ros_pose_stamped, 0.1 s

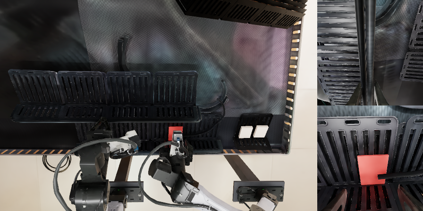R 264 77 104, 41 -2 -91, 0 -100 2, 78. L 397 313 305, 56 0 -83, -83 1 -56, 17. Camera 603 157 1126, -18 -1 -98, 0 -100 1
right_pose: {position: {x: 0.2640, y: 0.0767, z: 0.1036}, orientation: {x: 0.978, y: 0.000, z: 0.209, w: 0.010}}
right_gripper: {position: 0.0784}
left_pose: {position: {x: 0.3970, y: 0.3128, z: 0.3050}, orientation: {x: -0.674, y: 0.678, z: -0.206, w: 0.211}}
left_gripper: {position: 0.0169}

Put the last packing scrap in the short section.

right_pose: {position: {x: 0.2693, y: 0.0739, z: 0.0991}, orientation: {x: 0.978, y: -0.001, z: 0.207, w: 0.002}}
right_gripper: {position: 0.0793}
left_pose: {position: {x: 0.3970, y: 0.3128, z: 0.3050}, orientation: {x: -0.674, y: 0.678, z: -0.207, w: 0.210}}
left_gripper: {position: 0.0000}
